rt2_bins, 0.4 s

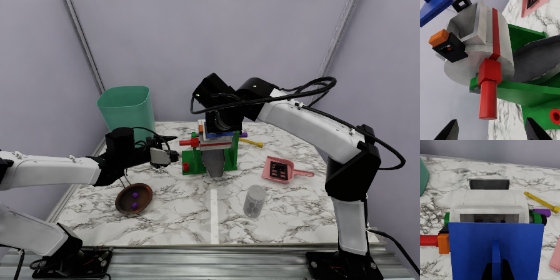R 321 -31 294, 75 9 -66, 13 -99 1, 6. L 319 130 193, 59 -78 -21, -42 -8 -90, 60. Camera -176 7 636, 77 -1 -64, 0 -100 1

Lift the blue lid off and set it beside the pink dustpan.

0 128 128 128 128 128 128 255 128 128 128 128 128 128 93
